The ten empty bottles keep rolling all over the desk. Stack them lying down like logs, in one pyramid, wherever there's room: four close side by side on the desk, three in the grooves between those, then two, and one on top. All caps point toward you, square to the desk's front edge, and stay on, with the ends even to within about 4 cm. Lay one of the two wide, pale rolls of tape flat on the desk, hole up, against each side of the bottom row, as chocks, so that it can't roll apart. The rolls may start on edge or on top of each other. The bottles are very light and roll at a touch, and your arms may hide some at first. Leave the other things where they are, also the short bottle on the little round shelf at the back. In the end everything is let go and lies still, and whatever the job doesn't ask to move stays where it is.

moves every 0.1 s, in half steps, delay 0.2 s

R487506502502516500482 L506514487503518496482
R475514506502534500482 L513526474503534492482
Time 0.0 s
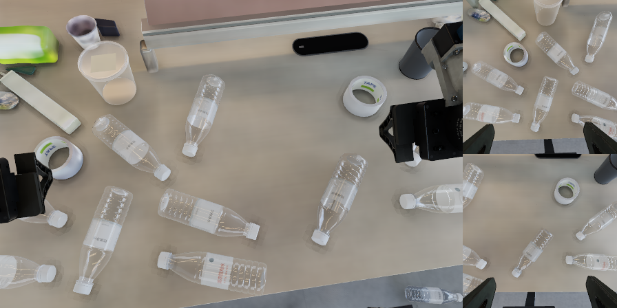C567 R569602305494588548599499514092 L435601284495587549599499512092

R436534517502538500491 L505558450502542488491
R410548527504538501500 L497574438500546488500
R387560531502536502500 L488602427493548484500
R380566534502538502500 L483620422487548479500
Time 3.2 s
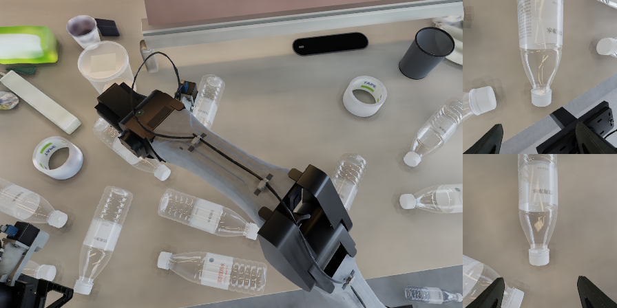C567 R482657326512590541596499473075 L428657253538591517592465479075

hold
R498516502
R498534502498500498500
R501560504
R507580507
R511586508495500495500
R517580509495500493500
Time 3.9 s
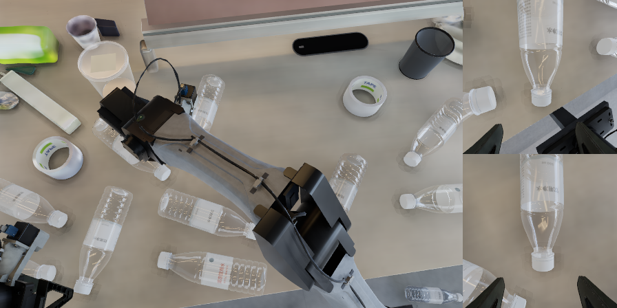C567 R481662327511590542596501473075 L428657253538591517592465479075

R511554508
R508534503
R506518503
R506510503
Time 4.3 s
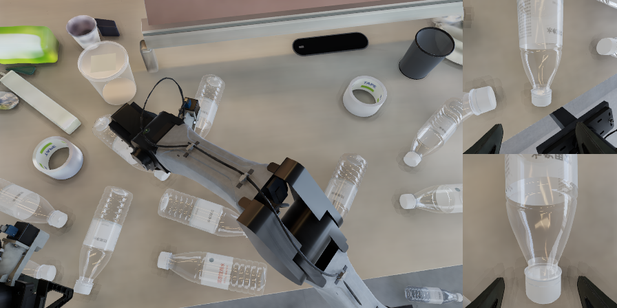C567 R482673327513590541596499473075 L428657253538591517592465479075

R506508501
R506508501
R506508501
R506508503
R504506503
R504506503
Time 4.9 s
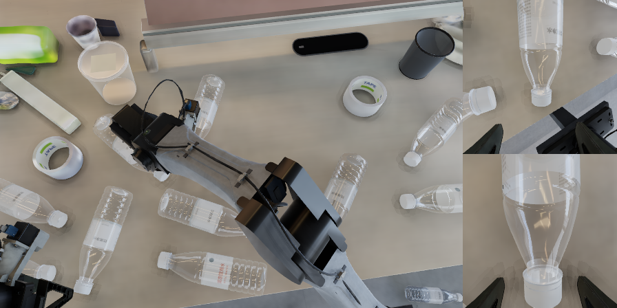C567 R482674327513590541596498473075 L428657253538591517592465479075

R504504503
hold
hold
hold
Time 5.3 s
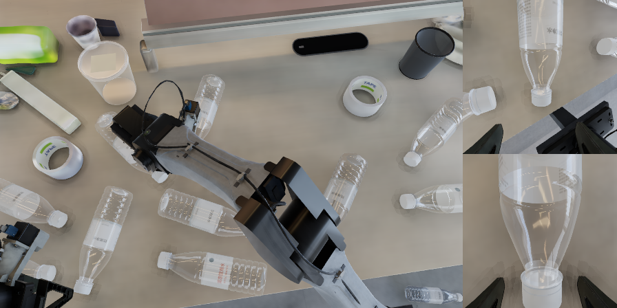C567 R482675327514590540596497473075 L428657253538591517592465479075

hold
hold
R500498500500500502460
R500498500500500502460
R500498500500500502462
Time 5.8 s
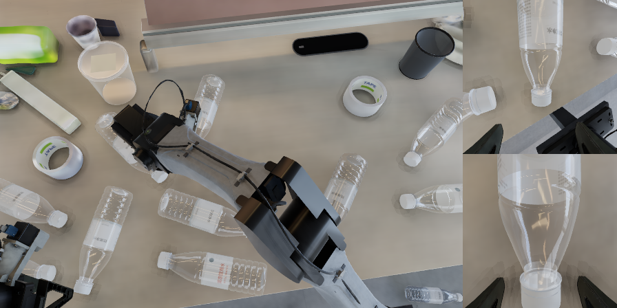C567 R482675327514590540596497473064 L428657253538591517592465479075

R498498500500500502480
R498498500500500502486
R498498500500500502486
R498498498500500502486
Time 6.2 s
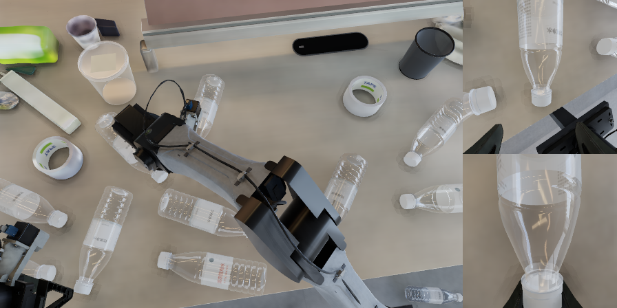C567 R482675328514590540596497473030 L428657253538591517592465479075

R491462505503498505490
R484426509506498509490
R486394508506488509490
R487366506508480512490
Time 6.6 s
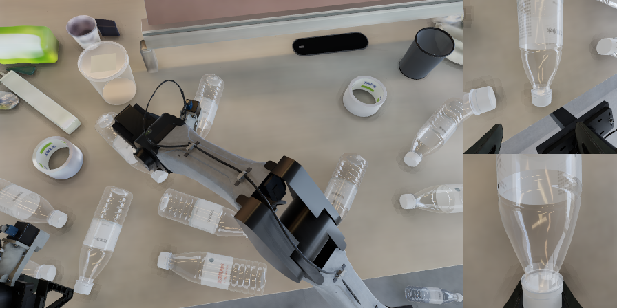C567 R482675328514590540596497473030 L428657253538591517592465479075

R522376488506466511490
R554396469502456511490
R595416454503450507490
R612432451503446505490
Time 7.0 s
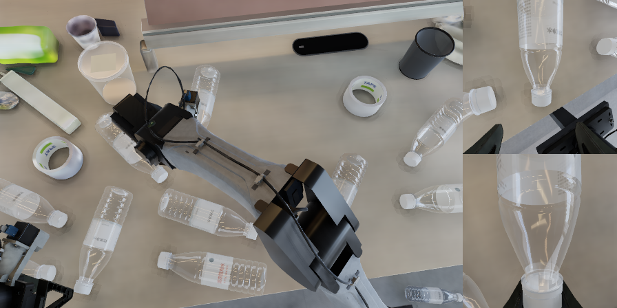C567 R485664326509591541599498483030 L428657253538591517592465479075

R611448457506454503490
R600458463507462505490
R559488476505472505490
R525514484502480502490
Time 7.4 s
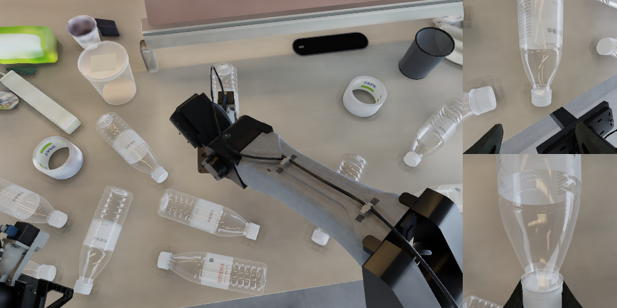C567 R505656319498590544600501503030 L428657253538591517592465479075

R504530490498488498490
R503534492497494495490
R498520500
R498514500
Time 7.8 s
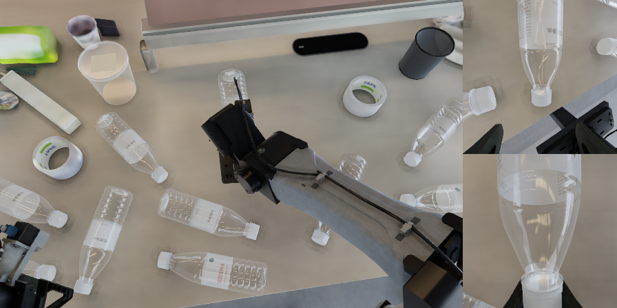C567 R512660317495589544599500512030 L428657253538591517592465479075

R498506500
hold
hold
hold
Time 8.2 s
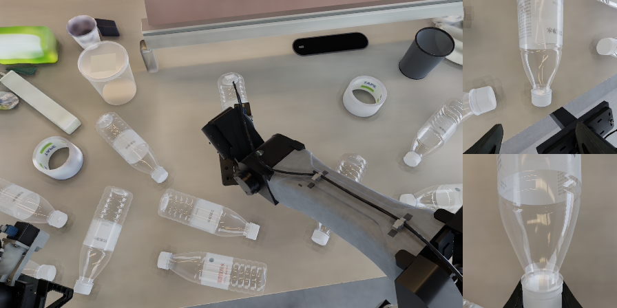C567 R512661316495590544599499512030 L428657253538591517592465479075

hold
R496514501 L510514500
R496530501 L520530501498498498500
R498554498496502497490 L532550502
R503568496 L540562503
R503562496 L540562503501500496500
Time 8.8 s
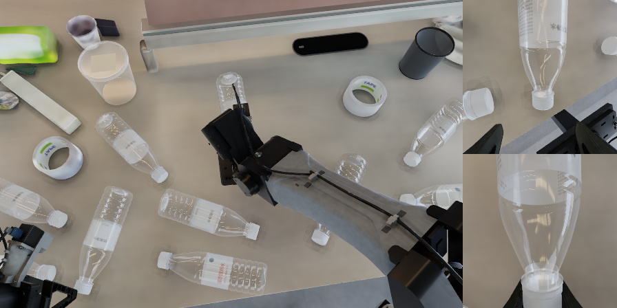C567 R511664317495589545599500512030 L429661253538591517592466480075

R503552494 L538554503
R503532496 L524534502
R503522496 L514522498501500496500
R500510498 L508508501
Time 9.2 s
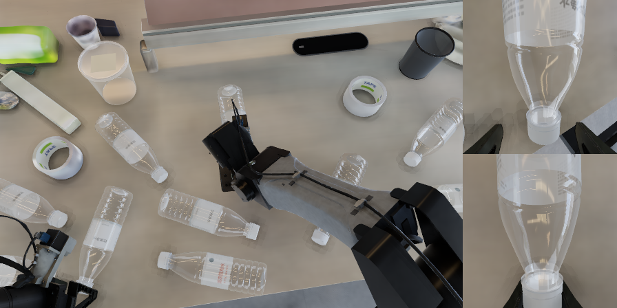C567 R511675317496590543599499512030 L434672252538591517592466481075

R500506498 L506502501
R501506496 L506500503
R501506496 L506500503
R503506496 L508500503
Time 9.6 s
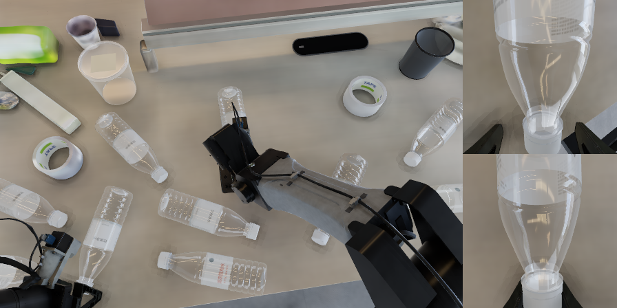C567 R511675317496590544599499512030 L434674252538591517592466481075

R503506496 L508500503
R501506496 L506500503
R503504496 L506500503
R503504496 L506500503
R501504496 L506500503
R501504496 L506500501
R503504496 L506500501
R503504496 L506500501
R501502496 L504500501
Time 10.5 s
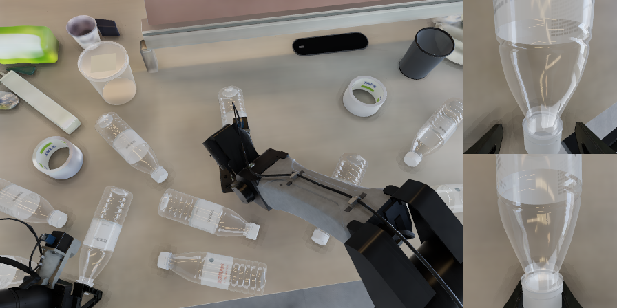C567 R511676317496590544599499511030 L434673252538591517592465481075

L504500501
R500502498498498500527 L504500501500500500460
R502502498498498500527 L504500501500500500460
R500500500500498500517 L500498502500500500462
R493490503 L497496504502500502480
R493490503 L495496503502500502486
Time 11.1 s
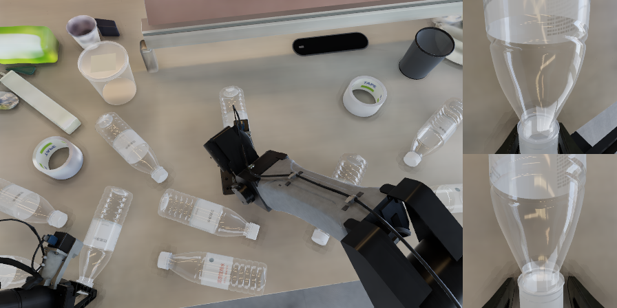C567 R512677316497590542599498511055 L435674252539591517591464480030

R495490503 L495496503502500502486
R495492503 L495496503502500502486
R489452506507498507500 L486466512507500507490
R481414507510498510500 L474438520510500514490
R477378504514496513500 L474408522510494514490
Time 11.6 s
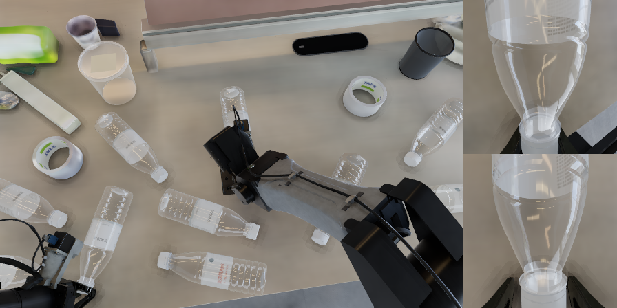C567 R512677316497590542599498511055 L435674252539591517591464481029

R464346510520496516500 L478396519506488509490
R465318514521498518500 L500386520497472504490
R477306516520500516500 L511378528493460505490
R534318526520514516500 L537400565499460516490
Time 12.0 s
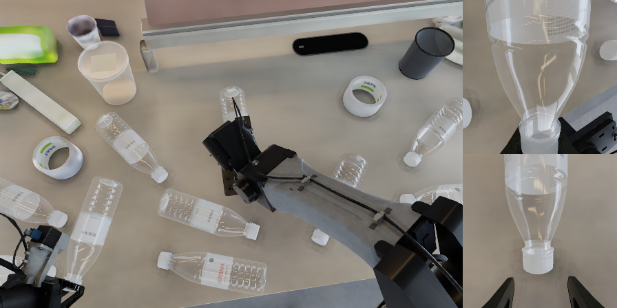C567 R513666313498592540599496512055 L435660253536591519593467483029

R582334533520526514500 L556430595503462527490
R634394526513538508519 L582464614502462525490
R655444519510544504519 L589482619499458520490
R660476514508542503509 L593488618499454518490
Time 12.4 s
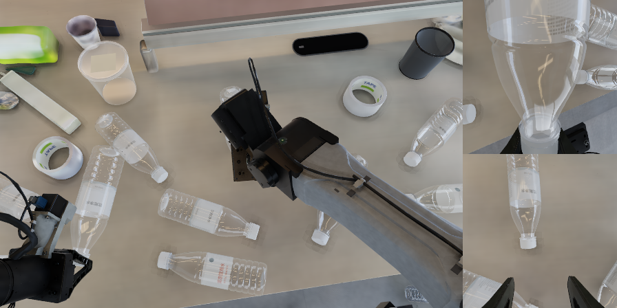C567 R521645313500591542600498505060 L444646265526594524596476488029

R661492510506540501500 L593488620501452518490
R658486514508538501500 L590484623502452521490
R653480519511538504500 L589480629506454523490
R653490519508538503500 L591488628506460523490
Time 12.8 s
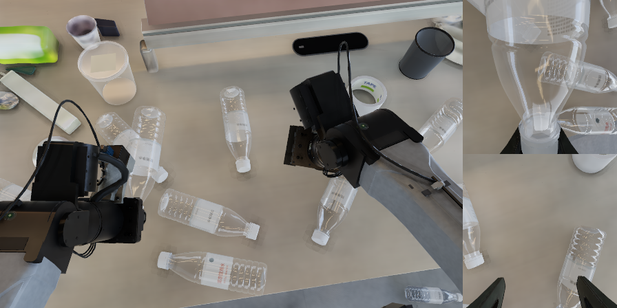C567 R553645316514591539596497473074 L468645286516595527599485496029

R653504519504538503500 L592496626506464525490
R656494527508538501500 L583522616506470521490
R658486536510540502500 L577546607507476519490
R650488537512536500500 L535570565503482519490
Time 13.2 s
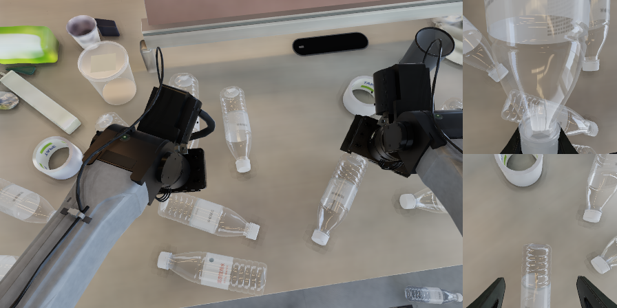C567 R578646317523591535587497451074 L486645303506596527600493506029

R641490541516534499500 L503582531501486516490
R592518520508520499500 L486558510500490512490
R548544504502510502500 L482544499496494510490
R516532503 L486530500496496510490
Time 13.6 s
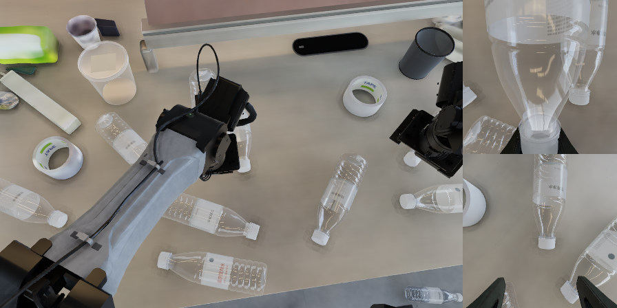C567 R606652320531591527571497429074 L495657312500596526599497513029

R504524499504502503500 L486522502499498508490
R505502507506500501500 L486520502499498508490
R505490509508500501500 L486520502498498510490
R506488511508500501500 L486518502498498510490
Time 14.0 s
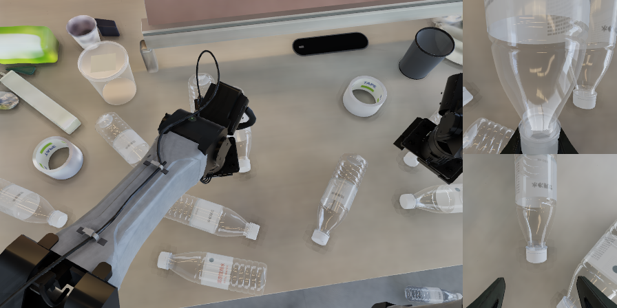C567 R607658319531592526570496428074 L495658312499597526599497513029

R506488511508500501500 L486518502499498508490
R506486511506500501500 L487514502499498508490
R506486511506500501500 L489510502501498506490
R504488511506500501500 L491504503
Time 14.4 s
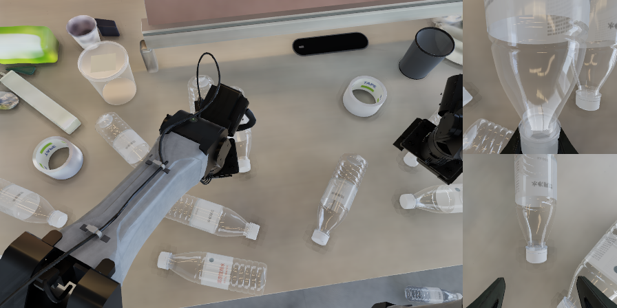C567 R607658319531592526570497428074 L494660311498597525599499513029

R504486511506500499500 L494502501
R502488511 L498500502
R503488509
R503488507
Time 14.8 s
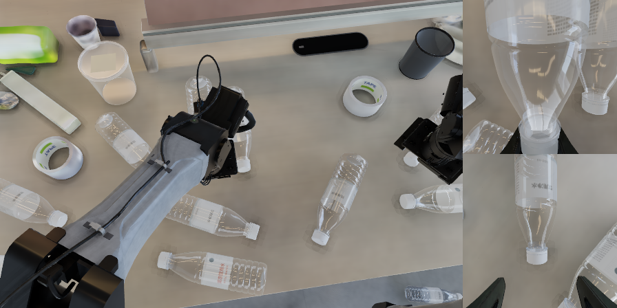C567 R607658319530592527569498428074 L493661312495597525599501514029

R503488507
R501490504
R502494502
R500494502
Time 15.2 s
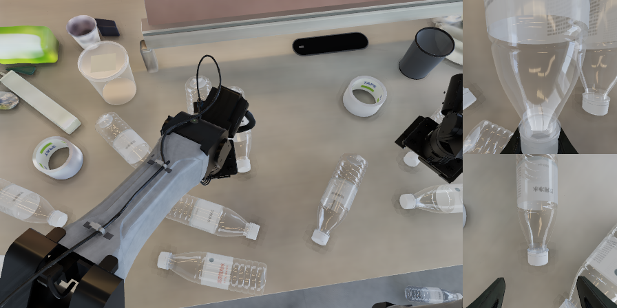C567 R607657320530591527569498428074 L493661312495597525599501514029

R500494502
R500496500
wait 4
R498514502 L504508501
R495532503 L508518503
R494562499 L510538500
R494594489491500503500 L513554496494502501490
R495610483485500505500 L514558492493502503490
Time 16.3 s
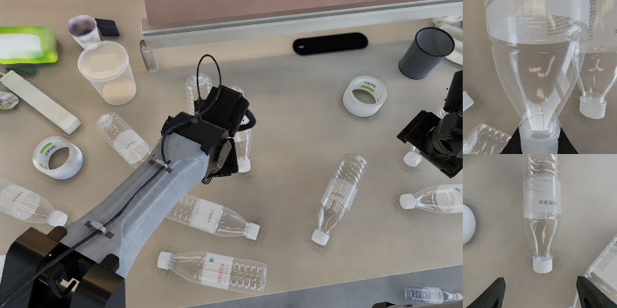C567 R609656323532589533569502428074 L494662313496596527599500515029

R494614479481500507500 L514556492496502501490
R494590479483500505500 L512544492
R494568477485500505500 L508536491
R492550476487500504500 L505524493
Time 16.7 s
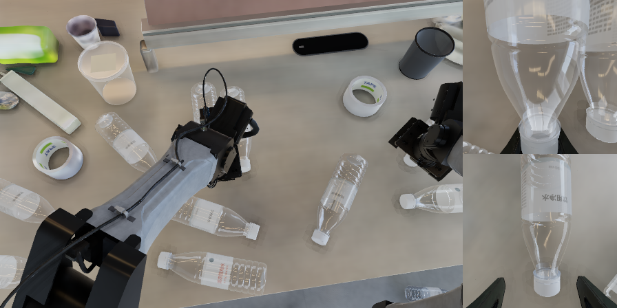C567 R609666325533588534569502428074 L496670313496596526599500514029

R492544476487500504500 L505518493
R492544474487500506500 L505512495
R492544474487500506500 L505510495
R492544474487500504500 L505508495
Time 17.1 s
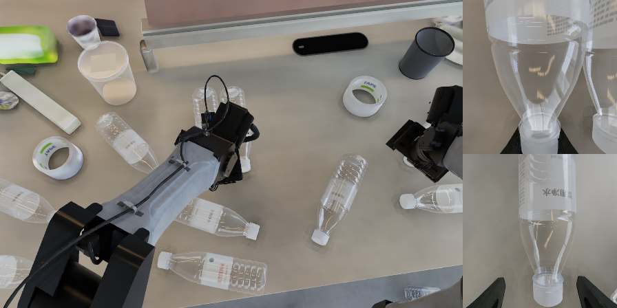C567 R609668325533588534569502428074 L496673313496597526599500514029

R492544474487500506500 L505506495
R494534479489500504500 L505506495
R498518489493500503500 L503506494
R499508496 L503504494
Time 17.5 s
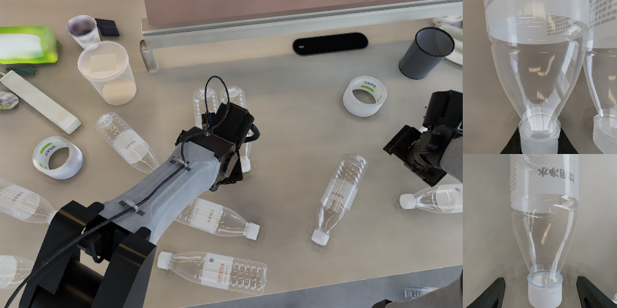C567 R609672323531590530569500428074 L496674313496597526599501514029

R498504498 L501504496
hold
hold
hold
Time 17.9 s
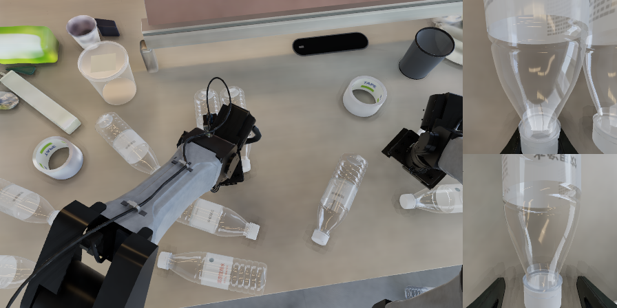C567 R608674322531591529569499428074 L497674313496597525599501514029

hold
hold
hold
R502498502502500498460 L500498500500502500527
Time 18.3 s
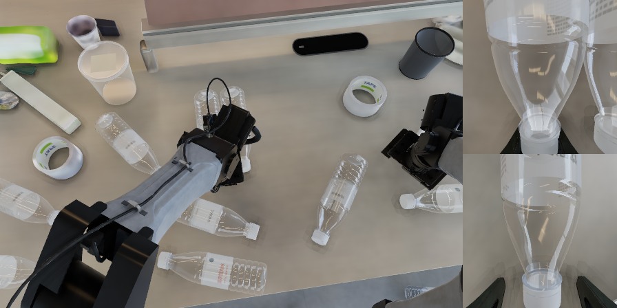C567 R608674322530591528569499428074 L497675312496597525599501514029

R502498502502500498460 L500500500500502500527
R502498502500500500463 L500498500500500500518
R502498502500500500481
R502498502502500498486
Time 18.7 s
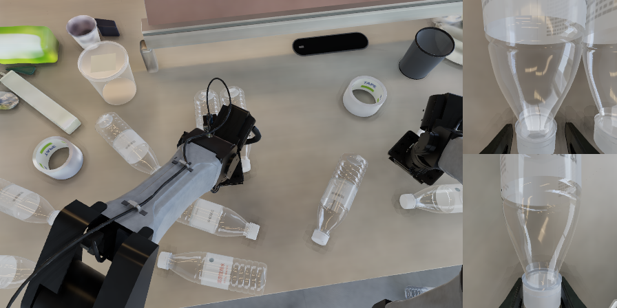C567 R608674322530591528569499428030 L497675312496597525599501514055

R502498502502500498486
R502498500500500500486
R504456513509500497490 L506456509507500497500
R510412526515500495490 L513412519511500494500
R508380526515500495490 L513380519516496491500
R507356528519498493490 L516350525522490488500
